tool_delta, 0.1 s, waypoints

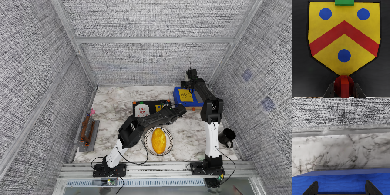R 345 759 757, 2 77 64, 100 0 -3, 66. L 143 779 446, -3 86 50, 100 -2 9, 27. Camera 889, 0 77 63, 100 0 0

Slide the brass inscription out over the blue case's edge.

R492500508500500500501 L500500500500499500501
